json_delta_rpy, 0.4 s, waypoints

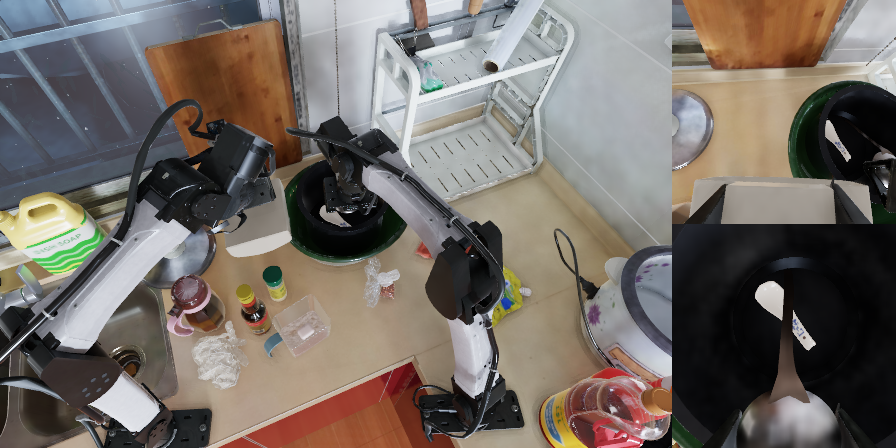R 401 -88 177, 31 6 -95, 11 -99 -3, 57. L 354 99 312, 70 0 -71, 16 -97 17, 60. Camera -112 -47 875, 55 -2 -83, -5 -100 -1

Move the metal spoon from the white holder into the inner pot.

{"right": {"position": {"x": 1.5, "y": -2.2, "z": -24.3}, "rotation": {"roll": -1.6, "pitch": 1.7, "yaw": -1.0}, "grip": 0.54}, "left": {"position": {"x": 0.0, "y": -0.1, "z": 0.2}, "rotation": {"roll": -0.1, "pitch": 0.0, "yaw": 0.0}, "grip": 0.54}}
